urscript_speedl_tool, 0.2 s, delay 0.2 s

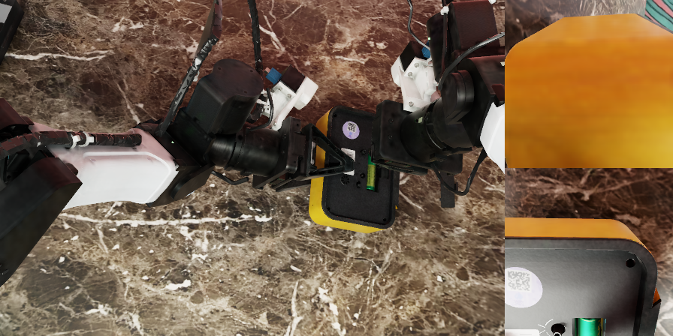R 156 686 235, -32 95 8, 94 32 -9, 0. L 103 709 226, 92 38 -9, 38 -93 -4, 40. Camera 754, 0 95 31, 100 0 0

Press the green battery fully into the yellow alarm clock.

speedl(in_tool([-0.001, -0.001, 0.002, 0.00, 0.00, 0.00]), a=5) # right
rq_move(255) # right
speedl(in_tool([0.002, -0.001, -0.002, 0.00, 0.00, 0.00]), a=5) # left
rq_move(190) # left
